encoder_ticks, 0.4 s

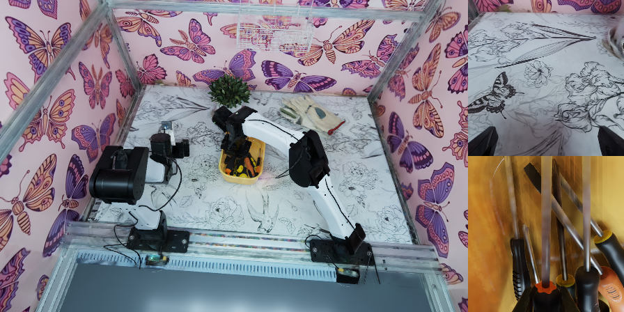R joints 49 139 125 -68 3 64, 336 69 40, 11 7 -99, -26 -96 -9, 21. L joints 1 91 20 44 -3 -1, 379 317 61, 89 5 -45, 5 -100 -1, 88. Camera -198 48 854, 55 2 -84, 6 -100 1
2606,3628,3466,1270,2078,2778,21,2063,3078,2280,2551,2014,2041,88

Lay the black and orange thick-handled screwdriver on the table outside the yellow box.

2575,3441,3336,1260,2075,2734,0,2063,3078,2280,2551,2014,2041,88
